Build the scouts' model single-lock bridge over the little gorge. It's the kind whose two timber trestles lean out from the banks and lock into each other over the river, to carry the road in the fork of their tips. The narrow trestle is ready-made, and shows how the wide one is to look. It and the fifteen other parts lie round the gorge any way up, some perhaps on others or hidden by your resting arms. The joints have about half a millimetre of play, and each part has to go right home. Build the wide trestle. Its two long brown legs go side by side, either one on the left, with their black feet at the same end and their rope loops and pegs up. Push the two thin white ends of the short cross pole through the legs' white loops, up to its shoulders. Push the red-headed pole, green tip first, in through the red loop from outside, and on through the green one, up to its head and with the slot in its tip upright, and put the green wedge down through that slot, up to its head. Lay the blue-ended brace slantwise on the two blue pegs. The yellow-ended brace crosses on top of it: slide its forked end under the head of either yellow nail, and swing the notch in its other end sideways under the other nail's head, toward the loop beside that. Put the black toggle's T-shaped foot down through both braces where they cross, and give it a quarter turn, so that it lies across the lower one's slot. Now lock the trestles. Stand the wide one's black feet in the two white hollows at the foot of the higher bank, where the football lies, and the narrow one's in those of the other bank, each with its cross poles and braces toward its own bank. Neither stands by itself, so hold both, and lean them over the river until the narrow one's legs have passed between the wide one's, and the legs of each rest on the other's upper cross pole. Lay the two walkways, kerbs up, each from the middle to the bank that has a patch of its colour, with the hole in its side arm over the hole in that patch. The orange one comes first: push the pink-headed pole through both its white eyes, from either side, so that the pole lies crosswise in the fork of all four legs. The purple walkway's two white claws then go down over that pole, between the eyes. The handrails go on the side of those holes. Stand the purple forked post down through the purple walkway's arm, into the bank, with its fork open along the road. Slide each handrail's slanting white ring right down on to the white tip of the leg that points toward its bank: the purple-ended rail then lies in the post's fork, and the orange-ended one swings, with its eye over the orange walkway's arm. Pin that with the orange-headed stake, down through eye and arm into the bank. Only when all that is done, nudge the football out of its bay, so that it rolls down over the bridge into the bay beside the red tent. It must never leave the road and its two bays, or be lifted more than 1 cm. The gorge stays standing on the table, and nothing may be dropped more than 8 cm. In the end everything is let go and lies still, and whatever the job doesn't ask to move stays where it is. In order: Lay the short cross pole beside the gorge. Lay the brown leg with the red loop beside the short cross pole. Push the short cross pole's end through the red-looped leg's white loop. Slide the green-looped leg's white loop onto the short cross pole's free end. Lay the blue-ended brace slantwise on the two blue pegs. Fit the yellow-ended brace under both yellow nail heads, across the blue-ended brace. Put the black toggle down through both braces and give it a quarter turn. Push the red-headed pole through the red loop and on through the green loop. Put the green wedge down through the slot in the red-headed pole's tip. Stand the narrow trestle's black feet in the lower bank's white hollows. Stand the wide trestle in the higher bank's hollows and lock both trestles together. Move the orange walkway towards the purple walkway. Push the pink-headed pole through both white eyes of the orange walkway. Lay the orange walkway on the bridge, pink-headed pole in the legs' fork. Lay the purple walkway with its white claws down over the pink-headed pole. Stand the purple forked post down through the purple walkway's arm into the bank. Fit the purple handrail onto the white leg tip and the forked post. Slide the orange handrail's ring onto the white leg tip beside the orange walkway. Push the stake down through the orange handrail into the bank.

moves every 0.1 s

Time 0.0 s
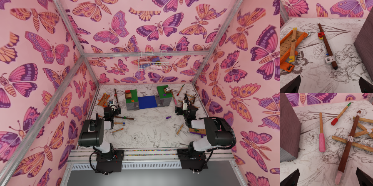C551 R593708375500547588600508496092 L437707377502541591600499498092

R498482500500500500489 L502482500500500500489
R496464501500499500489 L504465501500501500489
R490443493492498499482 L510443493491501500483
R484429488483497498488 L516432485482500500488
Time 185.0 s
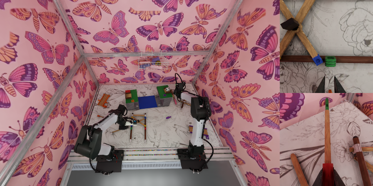C551 R602709421538565566586501449016 L470715328535594496495498400013

R519469477496503503490
R528448472496497501490
R534427471498487496490
R534424468497478491490
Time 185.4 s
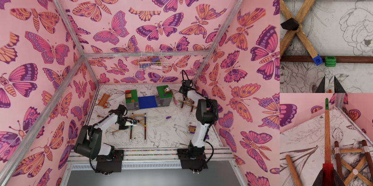C551 R612692415537565566587500451016 L470715328535594496495498400013

R526437461492468485490
R518452455488462480490
R510467450484458476490
R505473448484457474490
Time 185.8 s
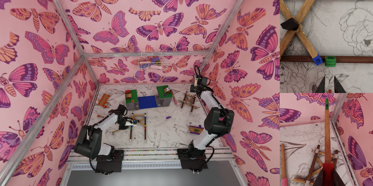C551 R624672402529563572596479479016 L470715328535594496495498400013

R499482447483456473490
R494490445483455474490
R488501443482454475490
R484509441482454476490
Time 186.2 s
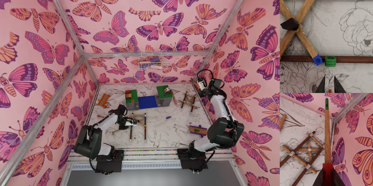C551 R627664386519567572587454520016 L470715328535594496495498400013

R477518440481453479490
R472524439481452481490
R464532437481451486490
R458540434481450490490
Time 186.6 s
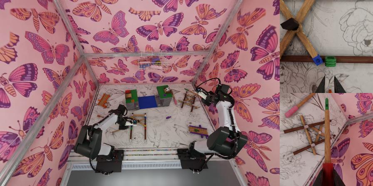C551 R623668369505575565559445559016 L470715328535594496495498400013

R449547433482450498490
R442550433482451504490
R433552438484454513490
R426551441485457519490
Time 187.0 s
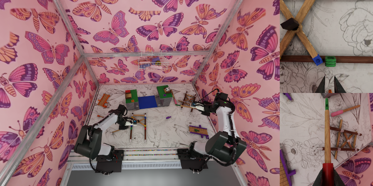C551 R611681351480585549526456586016 L470715328535594496495498400013

R422552446486465527490
R421551450486472532490
R419547456485480535490
R419544461484487536490
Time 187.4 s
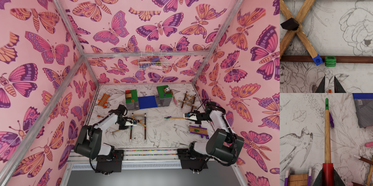C551 R591698339450582528508472596016 L470715328535594496495498400013

R422541467483492534490
R426538470482496531490
R436530475483499525490
R444525477483500520490
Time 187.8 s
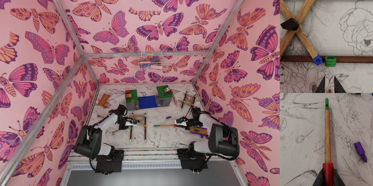C551 R570712330431571511502487599016 L470715328535594496495498400013

R456517481486501516490
R464513482486502513490
R476507485488503510490
R484502486489503509490
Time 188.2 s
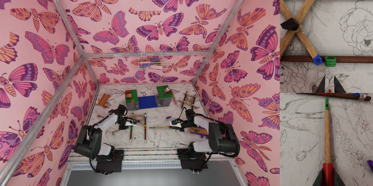C551 R562716329427568507501490600016 L470715328535594496495498400013

R490500486489503508490
R491501483489502508490
R491501481488502507490
R491501481488501507490
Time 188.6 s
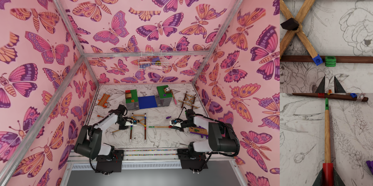C551 R561716329425566508503492600016 L470715328535594496495498400013

R493501483490501506490
R495500487492500504490
R497499491496500503490
R498499495
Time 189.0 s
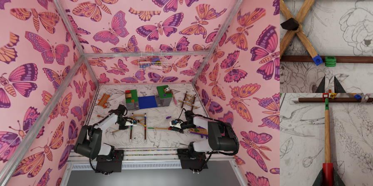C551 R560716326422563503504500600016 L470715328535594496495498400013

R499500498
hold
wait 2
L502505498
L503509497499500501500
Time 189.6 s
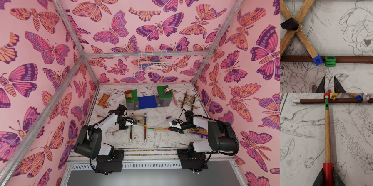C551 R559716325422563503504500600016 L470715328535594496495497400013

L504512497498501501500
L505513498
L504512499
L504511500
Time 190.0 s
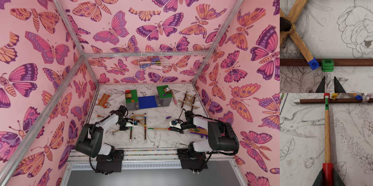C551 R559716325422563503504500600016 L471718327535594494494496400013

L504511502501499500500
L505512503502498499500
L504510502
L503507502
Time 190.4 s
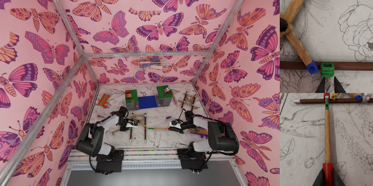C551 R559716325422563503504500600016 L472720327535593495495497400013

L503504503
L503504502
L502504501
L502504500
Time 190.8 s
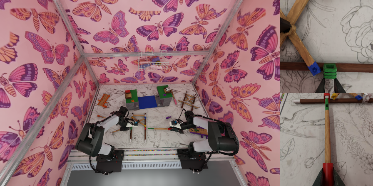C551 R559716325422563503504500600016 L472720327536593496495498400013

L501504500
L501503500
hold
hold
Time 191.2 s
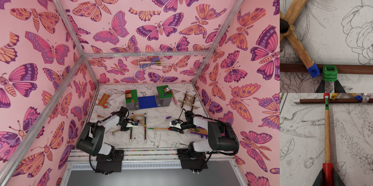C551 R559716325422563503504500600016 L472721327536593496495498400013

hold
hold
R498502500
R496504499499500499490
R495505500
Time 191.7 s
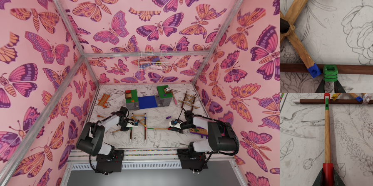C551 R558716326422563503503499600016 L472721327535593496496498400013

R495506499
R498506499
R500505498
R501505498
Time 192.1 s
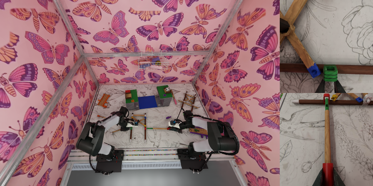C551 R557716326422562503503498600016 L472721327535593496495498400013

R501504497
R501504497
R501504496
R501504497
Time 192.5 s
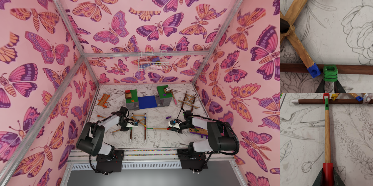C551 R557717326422563503504500600016 L472721327535593496495498400013

R501503498
R501502499
hold
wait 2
R497499501502500500490
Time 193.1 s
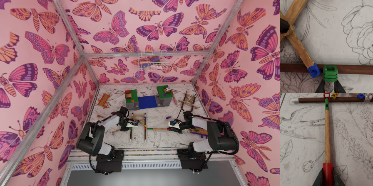C551 R558718325423563503504501600016 L472721327535593496495498400013

R495498501
R493497501
R492496503
R492496504
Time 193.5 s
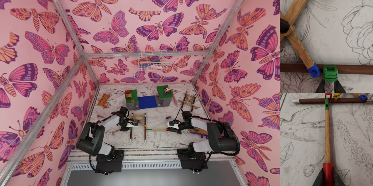C551 R555718325423563502503501600016 L472721327535593496495498400013

R491497504
R491497504
R491498504
R493498503
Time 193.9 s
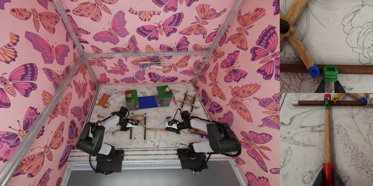C551 R553718325422563502503501600016 L472721327535594496496498400013

R493499503
R493499502501500500490
R494499502
R497499502
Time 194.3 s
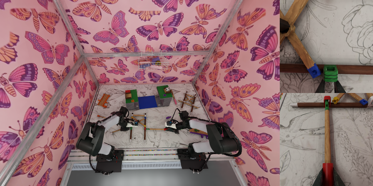C551 R551718325422563502503501600016 L472721327535594496496498400013

R499499502
R499499502
R499499502
R499499502
